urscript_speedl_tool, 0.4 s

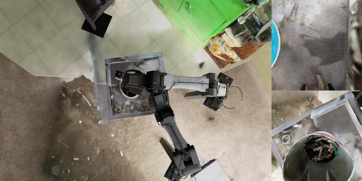R -22 1238 98, -39 92 3, 34 12 93, 26. L 108 1396 55, -11 88 46, 98 0 22, 28. Camera 1426, 0 100 5, 100 0 0

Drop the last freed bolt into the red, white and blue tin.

speedl(in_tool([0.007, 0.032, -0.093, 0.04, 0.09, -0.23]), a=5) # right
rq_move(185) # right
speedl(in_tool([-0.025, -0.001, 0.024, 0.01, -0.03, -0.01]), a=5) # left
rq_move(178) # left
